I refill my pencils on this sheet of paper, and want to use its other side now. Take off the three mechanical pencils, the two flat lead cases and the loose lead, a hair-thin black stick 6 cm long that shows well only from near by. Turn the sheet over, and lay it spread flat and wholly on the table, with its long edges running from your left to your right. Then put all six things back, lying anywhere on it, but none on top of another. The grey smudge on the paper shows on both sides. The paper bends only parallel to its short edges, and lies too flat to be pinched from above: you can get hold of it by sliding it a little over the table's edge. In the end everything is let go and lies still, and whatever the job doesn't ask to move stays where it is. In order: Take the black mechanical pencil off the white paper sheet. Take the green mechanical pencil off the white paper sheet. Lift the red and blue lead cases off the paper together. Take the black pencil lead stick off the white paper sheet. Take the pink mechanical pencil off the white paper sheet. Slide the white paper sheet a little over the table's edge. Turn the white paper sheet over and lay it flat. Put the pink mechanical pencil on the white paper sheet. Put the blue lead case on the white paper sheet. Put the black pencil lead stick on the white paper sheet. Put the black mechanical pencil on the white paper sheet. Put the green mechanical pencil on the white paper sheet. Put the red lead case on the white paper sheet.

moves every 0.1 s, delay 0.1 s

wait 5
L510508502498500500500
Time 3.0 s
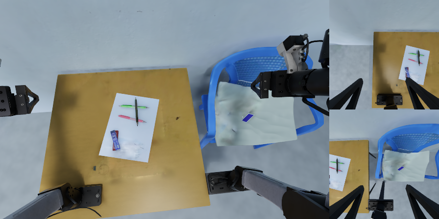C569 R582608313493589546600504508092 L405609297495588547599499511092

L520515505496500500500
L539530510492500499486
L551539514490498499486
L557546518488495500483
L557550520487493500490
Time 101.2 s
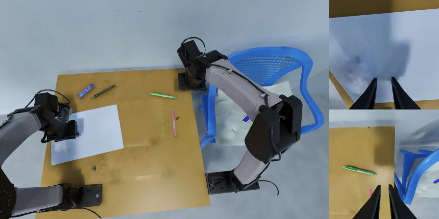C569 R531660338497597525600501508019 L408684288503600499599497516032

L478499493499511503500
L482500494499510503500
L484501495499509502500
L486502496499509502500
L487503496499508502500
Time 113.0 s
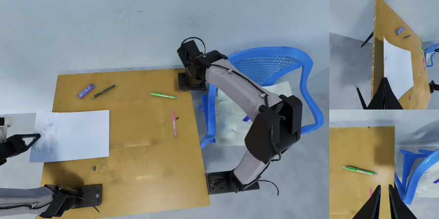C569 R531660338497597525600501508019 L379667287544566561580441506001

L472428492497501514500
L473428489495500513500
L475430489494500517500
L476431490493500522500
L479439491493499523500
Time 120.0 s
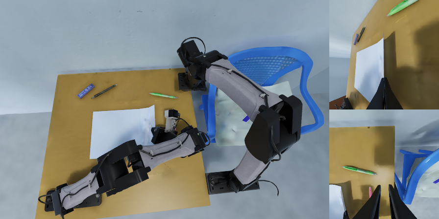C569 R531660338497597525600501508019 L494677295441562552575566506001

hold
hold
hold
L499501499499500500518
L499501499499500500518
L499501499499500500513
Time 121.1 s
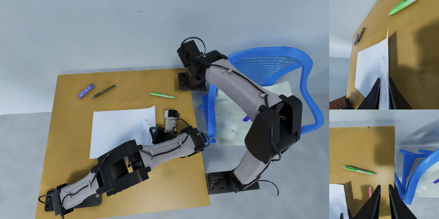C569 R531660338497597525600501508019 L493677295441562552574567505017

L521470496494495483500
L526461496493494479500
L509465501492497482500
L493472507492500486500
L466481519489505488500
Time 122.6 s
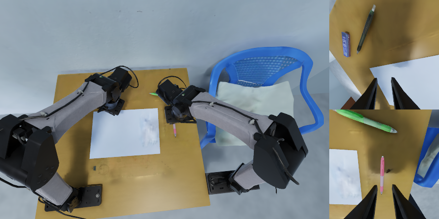C569 R520675303500599514599499512034 L438670321476596513589527463033

R496508503505506503500 L458491556493525482500
R496499509505505503500 L454499549488525483505
R497498507504503501500 L452503542485526484500
R499498505504503500500 L463511532488522486500
R500498504503502500500 L474518521491519488500
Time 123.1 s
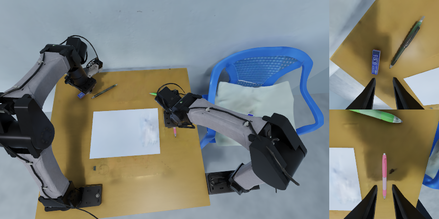C569 R518676304497599516600501508034 L415671340490599503583510445038

R501498503503502500500 L494515507494514490500
R502498502 L506506506498510491500
R502499501 L511498507501506493500
R502499500 L510494510504504494500
L509495511504502494500
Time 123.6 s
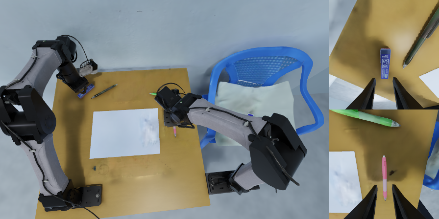C569 R519676305498598518600501506034 L411676339494600495578501437038

L509496511504502494500
R500498500 L507496510504501495500
R500498500 L505499506502501497500
R500498500 L503502503
R500498500 L501502503
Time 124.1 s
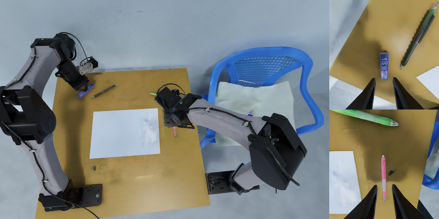C569 R519676305498598518600501507034 L413675341499600498576499435038

L500501502
hold
L499499502
L499499502
hold
hold
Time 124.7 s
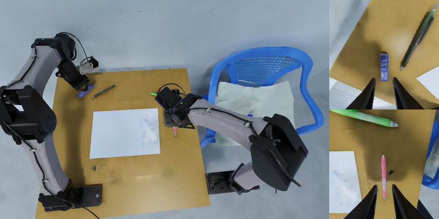C569 R519676305498598519600501507034 L413675342500600498576499435038

hold
R499506499 L500506499
R499511499 L501512498500502500500
R499516499 L501516498
R498518499 L501520498
R498518500 L501517499
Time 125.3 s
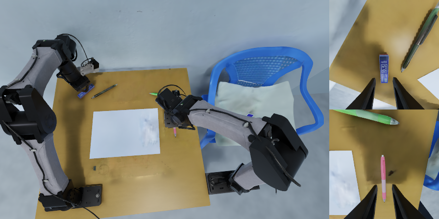C569 R519678305497598519600502507034 L413677341500600497576498435038

R498518500 L501516500
R499517500 L501514499
R499516499498499498500 L501513499
R500515498498499497500 L501511498
R501513498498499497500 L501510497
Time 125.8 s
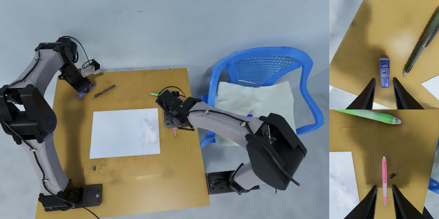C569 R518680305496598521600503507034 L413680342500600499575499434038

R501513497497500497500 L501509497
R502513498497500497500 L501509496
R502513498497500497500 L501509496
R501510498 L501507497
R500504499 L501503499
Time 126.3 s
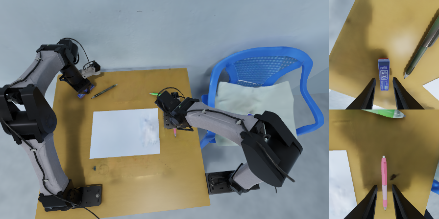C569 R519683304498598518600501507034 L413682341500600498575499434038

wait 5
L500498500
L500496500
L500496500
L500496500
L500496500
L500496500
L500496500
L500496500
L500496500
L500496500
L500497500
L500497500
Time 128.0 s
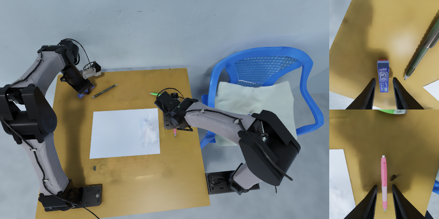C569 R519683304498598518600500507034 L414682341500600498575499434038

L500498499
hold
hold
hold
hold
R500500501500500500467
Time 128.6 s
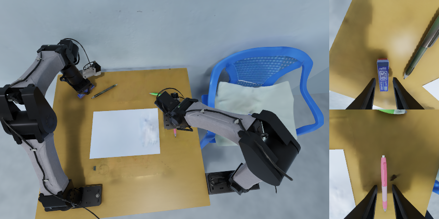C569 R519683304498598518600500507034 L414682341500600497575498434038

R500500501500500500467
R500500500500500500487
R501500500500500500493
R501500500500500500493
R501500500500500500493
R500485500
R500470500
R484456495
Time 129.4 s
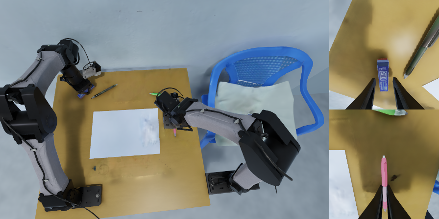C569 R518681305498598518600501507009 L414682341500600497575498434038

R472447487
R456460476500501500493
R451479469499503498493
R464512471497505495493
R477537477496506493493
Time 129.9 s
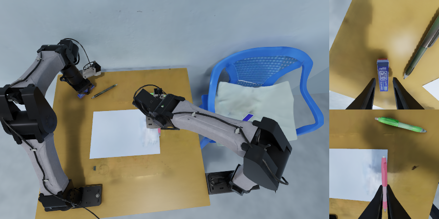C569 R495669299492597521599506511009 L414682341500600497575498434038

R496537488498507494493
R500526499500506497493
R502517504502504500493
R503518504502503500493
R505516502
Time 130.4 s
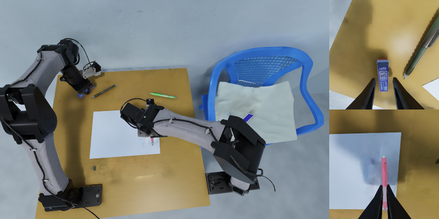C569 R493680295497598518600502506009 L414682341500600497575498434038

R505512501
R504507502
R505505502
R507505502
R507505501
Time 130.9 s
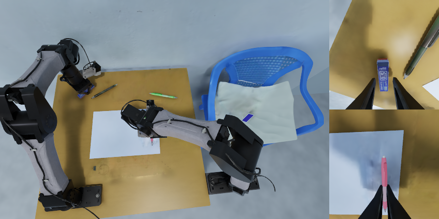C569 R493682295497598518600502505009 L414682341500600497575498434038

R506504500
R503502500
hold
hold
R501500500500500500517 L500500500501500500471
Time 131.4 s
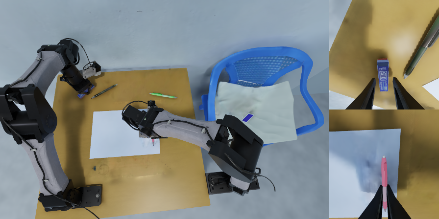C569 R494682295499598519600500505009 L414682341500600497575498434038

R501500500500499500517 L500500500501500500471
R501500500500499500513 L500500500501500500485
L500500500500500500491
L500500501501500500491
L500500501501500500491
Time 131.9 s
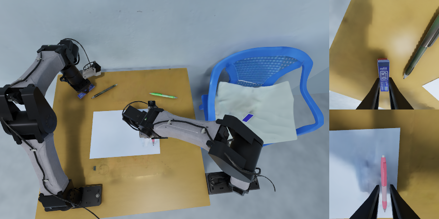C569 R495683295499598519600500505024 L414682341500600497575498434019

R500482499 L501485499
R500466498 L502470497
R506453480500487501500 L512461480500490500490
R512443463500474501500 L522455463500480500490
R521453441500460501500 L532466445500470500490
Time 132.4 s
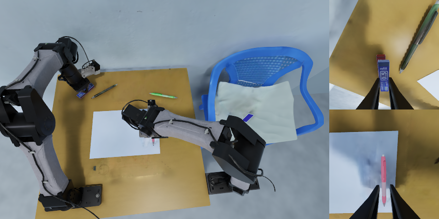C569 R496675293497598520599501511024 L416674337500600499578500438019

R527473425499450499500 L536483436498465500490
R530495420498444497500 L536498438499461500490
R525503424497440499500 L535504446501459500490
R513512444497455502500 L534506451503455501490
R501519461497470505500 L534506454505453501490
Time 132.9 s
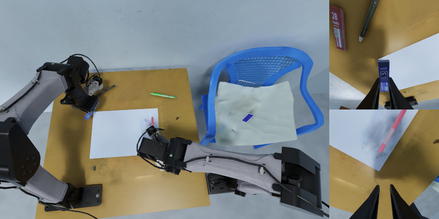C569 R510672265492599515573496568024 L432669307499600494596499472019

R492514479498484506500 L526516469505462500490
R488505488497491506500 L517526482505473500490
R485497493497495507500 L508522500504482499490
R488496493497496506500 L504514508504488499490
R491496493497496504500 L503504513505492499490
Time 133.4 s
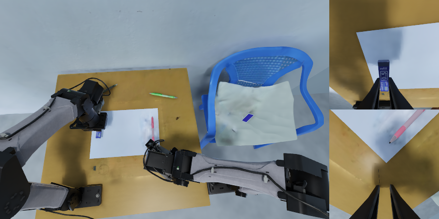C569 R510677262488598514566497575024 L439676295499600496600501501019

R493497492497497504500 L502503511503495499490
R494497493497497503500 L501503507502496500490
R495497495498498502500 L501503505501497500490
R497497497 L500502504
R498497499 L500502503
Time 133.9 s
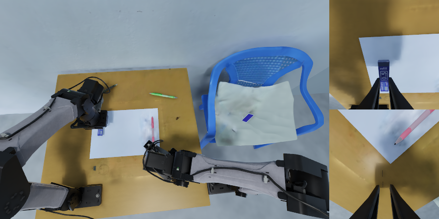C569 R509677260486598511564500577024 L439676297500600499600500505019

R498497500 L500502502
R499497501 L500502501
R499497501 L500502501
R499497501 L500502501
R499498501
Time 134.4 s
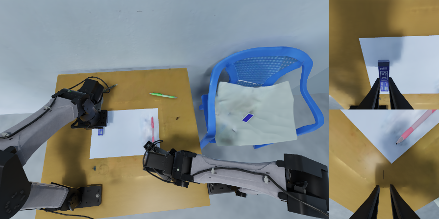C569 R509676260486598511563501577024 L439676297500600498600501505019

hold
L500499502
L500499502
L500499502
L500498502
L500498502
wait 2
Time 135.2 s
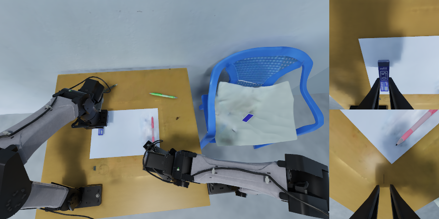C569 R508676260485598511563501577024 L440676298500600498600500505019

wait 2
R501506499 L500507499
R500512498 L500514499
R501517498 L499518499
R502523498 L499520496
R505525498 L498518493
R505525498 L498515493
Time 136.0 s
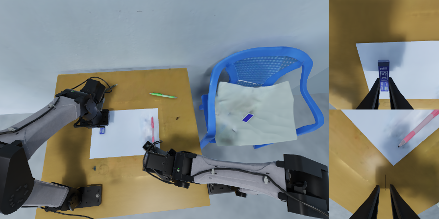C569 R507678260483598511563502578024 L440680299500600500600500505019

R504521499 L498511493
R504519499 L498510493
R506517499 L498509491
R507516498 L497508491
R508515498499501497500 L497508490
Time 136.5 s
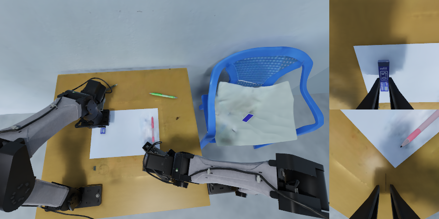C569 R506680260482598512563502578024 L440681300500600501600500505019

R508514498499501497500 L497508490
R508514498499501497500 L498507491
R508514498499501497500 L499503495
R506511499499501497500
R503507499
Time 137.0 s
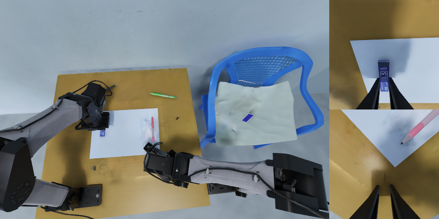C569 R508683259485598511563501578024 L440683297500600498600501505019

R500502500
hold
hold
R501502500
R501503500
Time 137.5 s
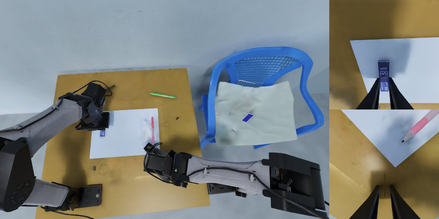C569 R508683259484598511563501577024 L440683297500600498600501505019

R502503500
R502503500
R502503500
R502503500
R502503500
R502503500
R502503500
R501503500
R502503500500500499495 L500500500500500500517
R502503500500500499495 L500500500500500500517
R501502500500500499495 L500500500500500500512
R502502500500500499495
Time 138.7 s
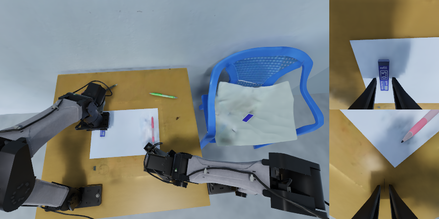C569 R508683260484598512563501577019 L440683297500600498600501505034

R502502499500500499495
R501502499499500499495
R502502499499500499495
R502502499499500499495
R502502499499500499495
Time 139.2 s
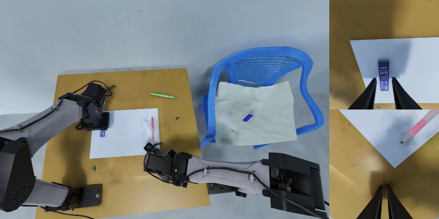C569 R508683260484598512563501577009 L440683297500600498600501505034

R502502499
R502502499
R502502498
R502502498
R502502498
R502502498499500499496
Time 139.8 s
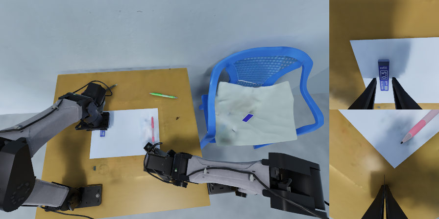C569 R508683260484598512563501577004 L440683297500600498600501505034

R502502498
R502502498
R502502498
R503502498
R502502498499500499509 L500481503
R502502498 L500463505
R502486499 L497453527500516500500
R502470499 L495449548501532499500
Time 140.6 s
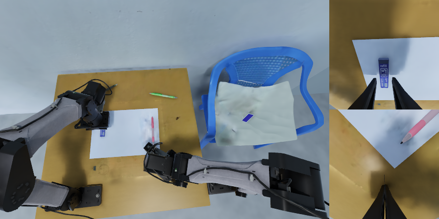C569 R508683260484598512564501577002 L440677300500600498600500503034

R492454510499509500500 L491466565500548500500
R482440521500518501500 L486490567495558502500
R468450539501535502500 L485506565492565504500
R467470552501549499500 L486508565493570504500
R472495557499559494500 L488515549495556502500
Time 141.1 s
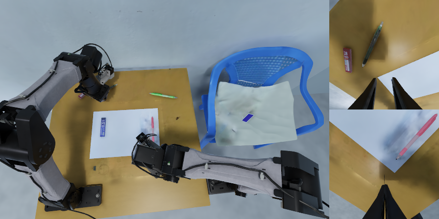C569 R495669267482598513581507559002 L438671334500600503582501443034

R476504557500564493500 L490524530495541502500
R485510545502548495500 L491521505493525502500
R493516534504531496500 L493512499494514501500
R506510519504517496500 L494501498497508501500
R505501515505509497500 L495497499498504501500
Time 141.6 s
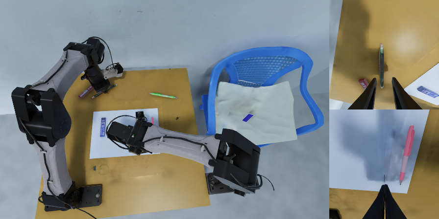C569 R486679280497599514600501510002 L436677341500600500558500419034

R502491514506505499500 L495498499
R502489514506503500500 L495498499
R501489514506503500500 L495499499
R501489514506502499500 L495502498
R501489512505502500500 L497503497
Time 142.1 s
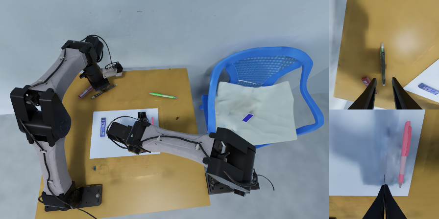C569 R486679282498599516600501506002 L435676342500600499557500418034

R501491508503501500500 L499502498
R504495503
R503495500
R502496499
R501496499
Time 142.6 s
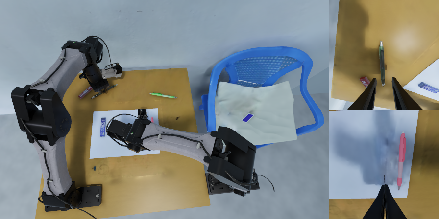C569 R486677284499598519600500505002 L435677341499600498557498418034

R500496499
R499496499
R499496500
R499496500
R499497500
